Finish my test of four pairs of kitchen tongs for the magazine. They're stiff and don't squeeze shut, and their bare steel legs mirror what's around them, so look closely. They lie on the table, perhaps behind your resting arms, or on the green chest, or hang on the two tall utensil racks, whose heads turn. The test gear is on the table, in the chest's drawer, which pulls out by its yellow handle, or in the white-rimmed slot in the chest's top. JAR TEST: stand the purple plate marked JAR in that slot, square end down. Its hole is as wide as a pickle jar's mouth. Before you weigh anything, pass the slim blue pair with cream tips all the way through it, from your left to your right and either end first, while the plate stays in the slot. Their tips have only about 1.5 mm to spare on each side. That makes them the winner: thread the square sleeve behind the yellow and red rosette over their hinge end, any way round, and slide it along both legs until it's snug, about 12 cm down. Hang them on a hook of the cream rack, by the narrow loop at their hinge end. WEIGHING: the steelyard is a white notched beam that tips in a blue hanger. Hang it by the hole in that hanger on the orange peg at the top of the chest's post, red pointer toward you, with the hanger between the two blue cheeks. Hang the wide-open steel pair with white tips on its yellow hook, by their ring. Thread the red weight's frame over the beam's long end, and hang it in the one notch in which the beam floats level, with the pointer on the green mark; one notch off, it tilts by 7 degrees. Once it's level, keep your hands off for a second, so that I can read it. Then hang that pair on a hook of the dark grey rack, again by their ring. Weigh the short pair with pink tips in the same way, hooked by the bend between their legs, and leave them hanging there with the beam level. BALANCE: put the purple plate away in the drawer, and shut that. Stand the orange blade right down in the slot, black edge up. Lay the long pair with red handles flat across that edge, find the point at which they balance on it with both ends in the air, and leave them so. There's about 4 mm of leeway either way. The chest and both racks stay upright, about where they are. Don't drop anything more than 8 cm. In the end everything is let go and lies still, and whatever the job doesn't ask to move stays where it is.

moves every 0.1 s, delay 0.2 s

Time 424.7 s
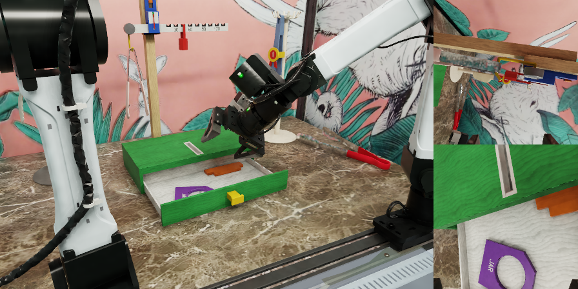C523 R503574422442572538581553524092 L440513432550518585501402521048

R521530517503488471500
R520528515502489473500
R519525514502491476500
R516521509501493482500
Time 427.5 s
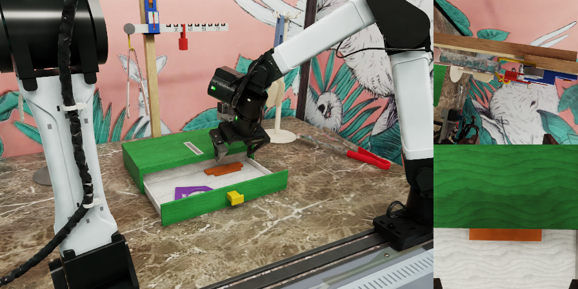C523 R512586436480591536589502545092 L440513432550518585501402521048

R496509506
R496508505
R496510504
R497511504
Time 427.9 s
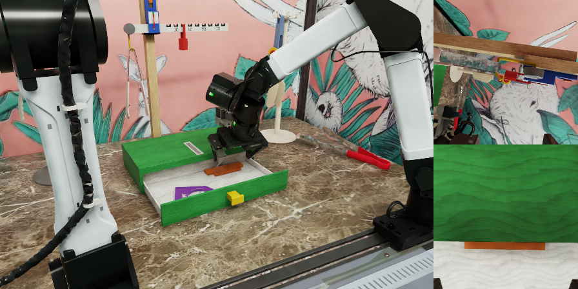C523 R511589438480591536589501545092 L440513432550518585501402521048

R497511504
R498511504
R499508503
R499506501
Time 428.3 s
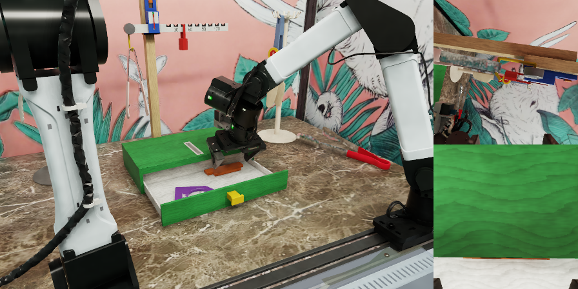C523 R510591439480591537589501545093 L440513432550518585501402521048

R500504500
R500504500
R501504500
R501504500
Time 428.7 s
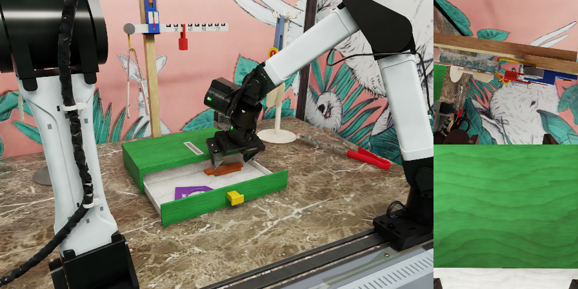C523 R509592440480591537589501545093 L440513432550518585501402521048

R501504499
R502505499
R502504498
R502503499
hold
